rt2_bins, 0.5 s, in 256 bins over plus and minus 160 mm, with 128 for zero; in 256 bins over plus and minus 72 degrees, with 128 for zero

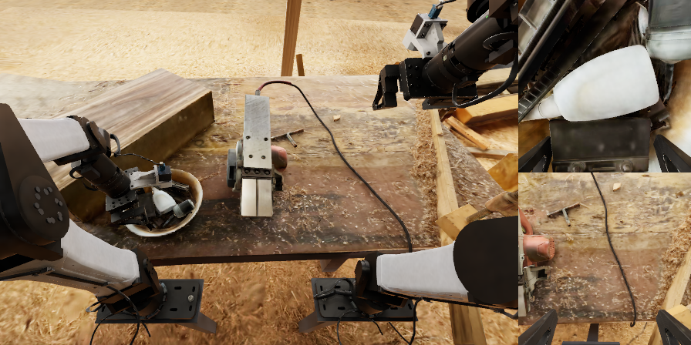R 276 -275 318, 49 0 -87, 0 -100 0, 95. L 208 302 55, 3 -14 -99, -92 -39 3, 95. Camera -85 1 561, 63 -1 -78, -1 -100 1

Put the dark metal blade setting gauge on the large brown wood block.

0 128 128 128 128 128 128 0 128 128 128 128 128 128 142
